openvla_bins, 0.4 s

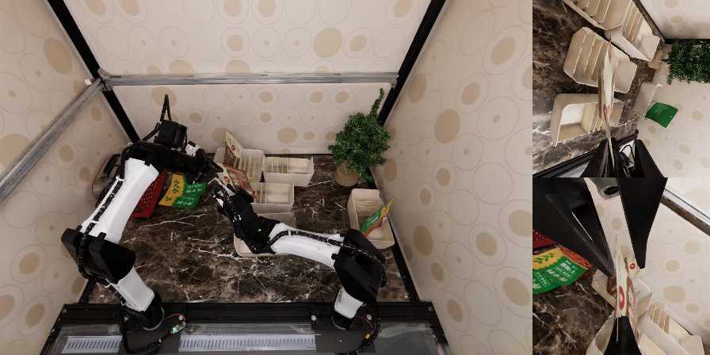R -123 32 774, -34 -61 71, 78 -61 -15, 0. L -162 -16 765, 65 20 73, 63 -68 -37, 25. Camera 889, 0 -63 -78

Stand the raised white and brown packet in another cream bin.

136 121 129 126 130 133 0 107 124 107 128 126 125 85
